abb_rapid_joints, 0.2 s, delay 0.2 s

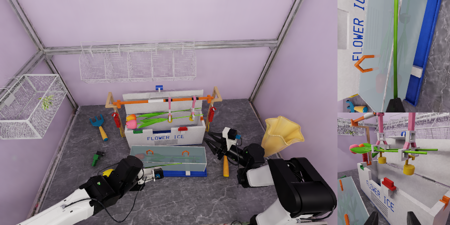R joints 0 95 21 82 -52 6, 344 -177 187, 62 78 9, 78 -62 0, 35. L joints -47 63 40 -25 -16 49, 240 109 137, 63 -29 -72, -77 -11 -64, 2. Camera -62 11 809, 67 -3 -74, -5 -100 -1
T_ROB_R: MoveAbsJ [0.0,94.9,20.8,82.3,-51.6,6.2], vmax, fine, tool0;
T_ROB_R: g_MoveTo 35.4;
T_ROB_L: MoveAbsJ [-47.1,62.5,39.8,-24.8,-16.4,48.7], vmax, fine, tool0;
T_ROB_L: g_MoveTo 2.2;

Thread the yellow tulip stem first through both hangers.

T_ROB_R: g_MoveTo 36.4;
T_ROB_L: MoveAbsJ [-38.1,56.3,37.3,-5.7,-22.3,64.1], vmax, fine, tool0;
T_ROB_L: g_MoveTo 0.0;
